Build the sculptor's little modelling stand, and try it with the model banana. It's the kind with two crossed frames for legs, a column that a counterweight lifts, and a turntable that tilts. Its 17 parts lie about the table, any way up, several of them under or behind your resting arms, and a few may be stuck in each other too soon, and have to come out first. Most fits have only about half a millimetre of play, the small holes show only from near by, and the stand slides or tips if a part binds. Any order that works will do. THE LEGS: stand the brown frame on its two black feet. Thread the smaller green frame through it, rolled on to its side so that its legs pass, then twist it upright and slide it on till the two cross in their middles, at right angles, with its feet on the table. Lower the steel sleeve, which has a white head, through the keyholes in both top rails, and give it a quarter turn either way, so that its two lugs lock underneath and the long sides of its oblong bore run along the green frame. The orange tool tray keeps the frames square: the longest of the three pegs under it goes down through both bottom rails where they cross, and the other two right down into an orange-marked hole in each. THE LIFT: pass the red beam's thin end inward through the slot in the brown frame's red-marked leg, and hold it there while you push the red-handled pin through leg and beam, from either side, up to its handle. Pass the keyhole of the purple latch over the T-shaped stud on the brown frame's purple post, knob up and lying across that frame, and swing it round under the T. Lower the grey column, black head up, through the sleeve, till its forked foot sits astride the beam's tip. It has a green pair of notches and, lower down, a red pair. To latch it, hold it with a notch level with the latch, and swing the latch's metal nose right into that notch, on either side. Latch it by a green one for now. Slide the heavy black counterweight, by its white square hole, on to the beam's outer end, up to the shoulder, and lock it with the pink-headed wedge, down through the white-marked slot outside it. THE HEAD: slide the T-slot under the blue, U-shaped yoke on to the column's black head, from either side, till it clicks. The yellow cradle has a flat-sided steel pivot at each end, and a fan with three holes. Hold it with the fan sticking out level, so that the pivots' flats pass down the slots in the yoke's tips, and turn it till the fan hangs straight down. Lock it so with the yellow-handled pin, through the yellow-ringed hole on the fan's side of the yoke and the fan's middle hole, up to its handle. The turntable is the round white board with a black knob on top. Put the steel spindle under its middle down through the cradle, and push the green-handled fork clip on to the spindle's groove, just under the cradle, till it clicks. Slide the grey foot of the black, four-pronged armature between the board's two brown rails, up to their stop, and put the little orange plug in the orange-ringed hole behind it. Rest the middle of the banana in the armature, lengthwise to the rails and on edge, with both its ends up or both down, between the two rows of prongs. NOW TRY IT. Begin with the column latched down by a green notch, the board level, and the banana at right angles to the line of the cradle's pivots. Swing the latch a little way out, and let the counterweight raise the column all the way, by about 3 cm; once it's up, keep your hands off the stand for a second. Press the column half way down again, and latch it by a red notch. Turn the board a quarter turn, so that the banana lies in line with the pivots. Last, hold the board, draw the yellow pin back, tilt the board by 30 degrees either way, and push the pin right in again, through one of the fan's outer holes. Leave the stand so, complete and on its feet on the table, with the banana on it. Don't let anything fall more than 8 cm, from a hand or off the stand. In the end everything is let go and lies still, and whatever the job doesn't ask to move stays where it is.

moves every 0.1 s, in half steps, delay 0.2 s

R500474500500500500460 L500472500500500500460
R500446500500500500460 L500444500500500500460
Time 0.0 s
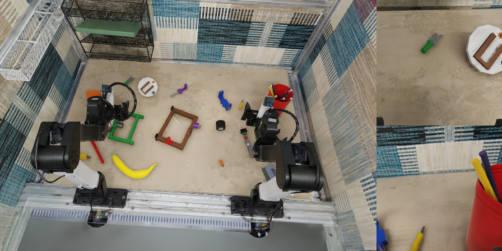C560 R579702392509520598599506489090 L426715402513544589599495487090

R492432499498500500479 L501420508498500500479
R484432499494498498500 L500402520498498500500
R475474494478498498500 L500416520490498503500
R469506488466496497500 L499440512478496502500
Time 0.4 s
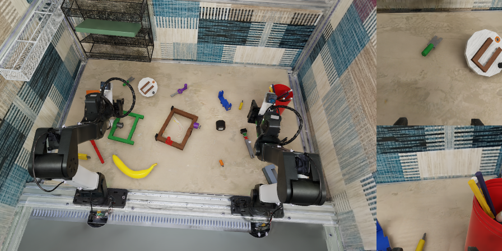C560 R579694392509518598599507489050 L426708403513545588599495487051

R473514484461498495500 L498450500472494502500
R479508484461498495500 L499446492470494504500
R487494483463498493500 L499438482470494504500
R491484485463498493500 L498432472470494504500
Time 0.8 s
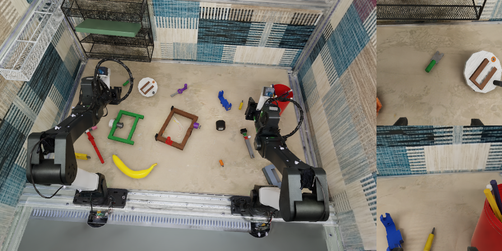C560 R574691391506530595600505492050 L425697407512551585599496489051

R497478482463498493500 L495430460470494504500
R498474478463498493500 L494432448470494504500
R504470474463498495500 L493432436470494504500
R508466471463498495500 L494430426470494506500
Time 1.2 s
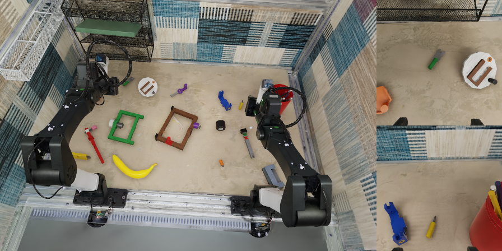C560 R573687391506544589600502492050 L425685406509561578600497491051

R512462469462496497500 L493428414470494506500
R516462469462496499500 L493426406470494506500
R516472469462496501500 L492452424476494504500
R509484467464496503500 L494478444484494503500
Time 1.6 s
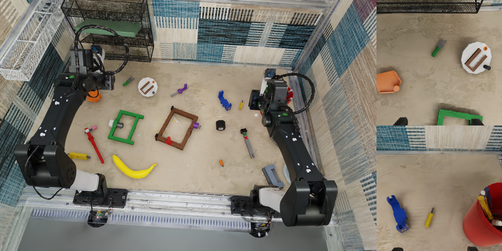C560 R574677390507556583600499493050 L425673399506571571600499493051

R503492468466496503500 L495502462488496501500
R502498472474496502500 L496502476492498501500
R500496478478496502500 L497494484
R501494482482496503500 L499490490
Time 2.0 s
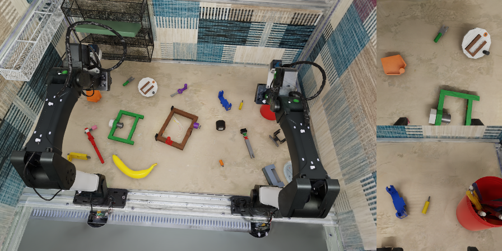C560 R576671387506567574600499493050 L425670392504576565600500494051

R501486488484498503500 L500486494
R501484490486498503500 L500484496
R499484488486498503500 L498484498506498500500
R501486488488498503500 L498488500
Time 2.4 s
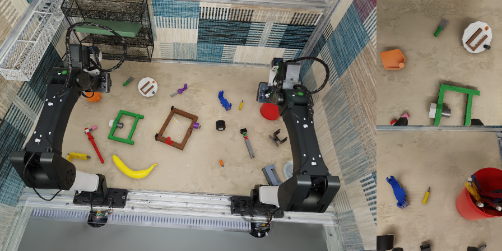C560 R576670386505573569600499494050 L424670391503578563600500495051

R501492490490498503500 L500494502
R499496492494498502500 L500498506
R498500494 L500500506
R498498496 L500500506
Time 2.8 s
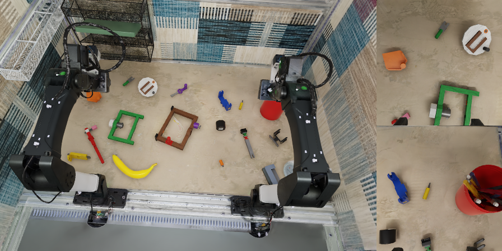C560 R577668385504576565600500493050 L424669390503577564600500495051

R498496498 L500502506
R500496498 L500502506
R500496498 L500502504
R500494500 L500502504
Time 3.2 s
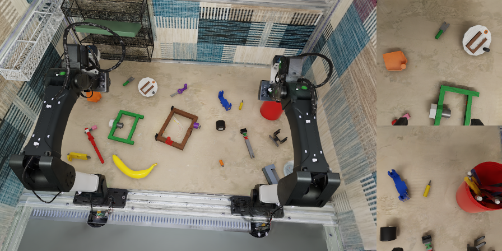C560 R576668384504577564600500494050 L424668390503576565600500496051

L500504502
L500504502
L500504502
L500504500
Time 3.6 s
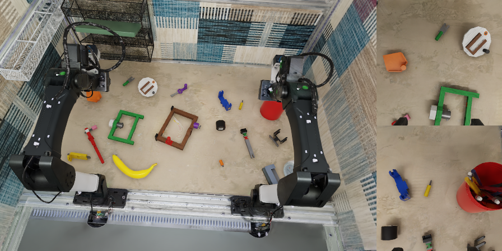C560 R576667384503576564600501494050 L424668391503576565600500496051

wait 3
R490514475 L511514493490494495500
R480526449498500500500 L523524488481488489500
R480528447 L523524486481488489500
R475522440 L522526478477484488500
R477526436502502500500 L520528472475480486500
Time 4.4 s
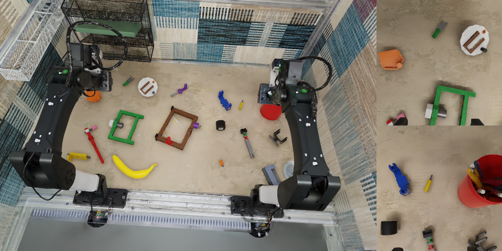C560 R575670380502578563600501495050 L427670391504578562600497497051

R481530441 L518524474477482488500
R481530439500504498500 L520530472475480486500
R481534435 L522532468471480486500
R481536439498506498500 L518526470475482488500
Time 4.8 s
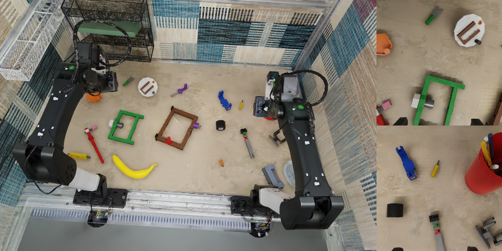C560 R571674371501578563600501497050 L431673389505583555599491505051

R485536435498508498500 L522528470473482486500
R485538433496508498500 L524530468471480484500
R489540437496508498500 L524528470473482486500
R498528456496508498500 L527532466471480484500
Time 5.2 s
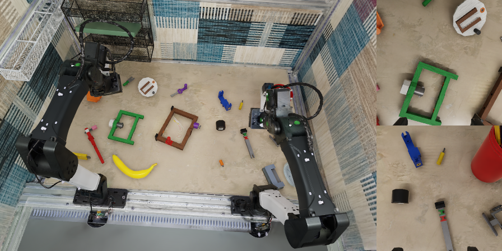C560 R566678361500578563600501498050 L434677387506588546598486515051

R508516479498510498500 L531534461466478481500
R509514491498508498500 L535536461462476479485
R507514493498506498500 L539538459460476477485
R506514494498506496500 L541540457460476477493
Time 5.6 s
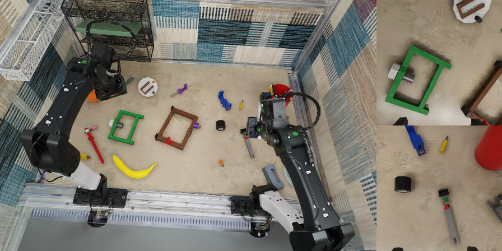C560 R565681356500578562600502497050 L438681385508593536595482526047

R506512494498506496500 L540538453460474477500
R504508494 L541536455460474477500
R504504496 L541538455458474477500
R504502498 L543540454456474477500
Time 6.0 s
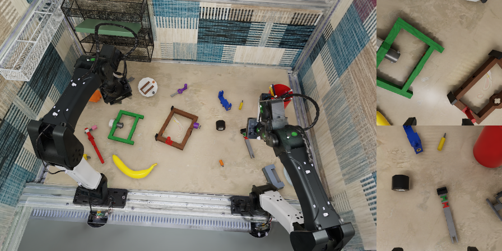C560 R565682355502579561600501496050 L444686382515596523589477540036

L542538452456474477500
L542538450456474477500
L542538448454476478500
L540544445452476478500
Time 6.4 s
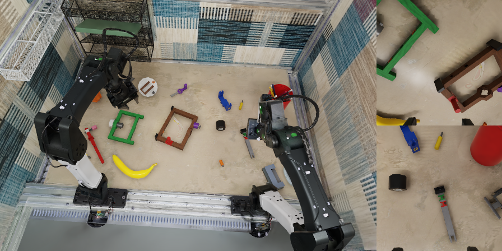C560 R566683355503579561600500494050 L451691379523597511581475554036

L542546444450476478500
L542544444452476478500
L544540448454474478500
L544538450454474478500
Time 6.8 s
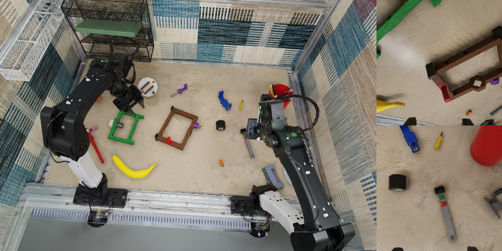C560 R566683355503579561600500494050 L457697375533594498571477566036

L544536452454474476500
L544536452452474476500
L544534452452474476500
L533524459463482483500
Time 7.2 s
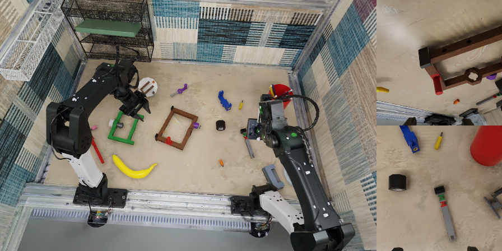C560 R566683355503579561600500494050 L463702372544589488560481578036

L533520459465484483500
L529518462467484485500
L527520460465484485500
L519516462469488488500
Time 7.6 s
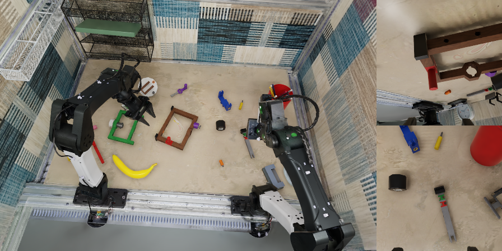C560 R566683355503579561600500494050 L468706370553583482551486585036

L517514467471490490500
L517512467471490490500
L517514463471490490500
L515516461469490490500
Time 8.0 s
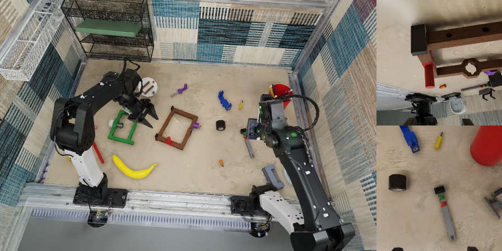C560 R566683355503579561600500494050 L471708369558579480546489588036

L515514461469490490500
L515512465471492492500
L511508467475494494500
L505506467478496496500
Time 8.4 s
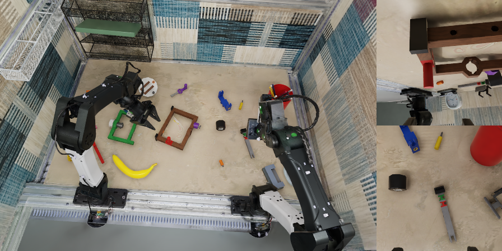C560 R566683355503579561600500494050 L473710368562575478542493591036

L501504468480498498500
L499504468480498498500
L499504468480498498500
L499504468480498498500
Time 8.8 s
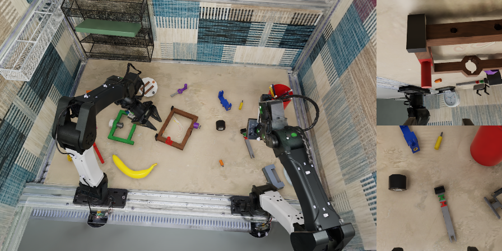C560 R566683355503579561600500494050 L474710368563574477540494591036

L498504470482498499500
L498502478486498501500
L497500486492500501500
L500498494
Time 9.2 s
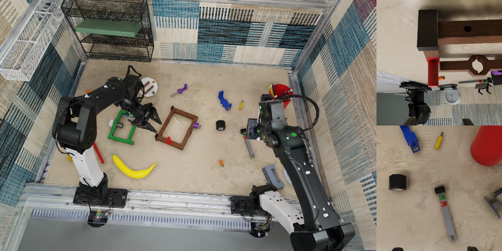C560 R566683355503579561600500494050 L474711365564572473540499592036

hold
hold
hold
hold
